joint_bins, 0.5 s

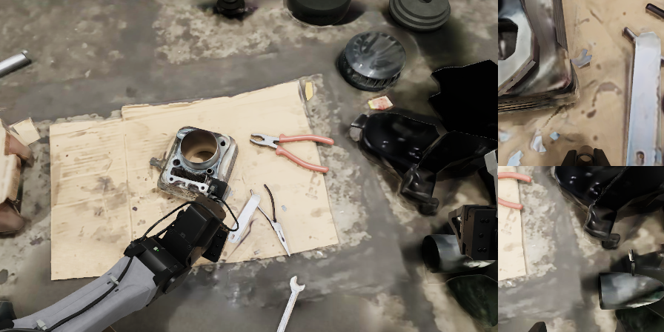R joints -34 71 83 -77 -19 -35, 249 -329 266, 51 6 -86, 9 -100 -2, 49. L joints -35 76 31 -11 -9 -13, 267 80 46, 54 -19 -82, -34 -94 -1, 13. Camera 60 -12 821, 40 3 -91, 8 -100 0

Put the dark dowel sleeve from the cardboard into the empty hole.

128 128 128 128 128 128 139 158 101 165 82 163 174 0
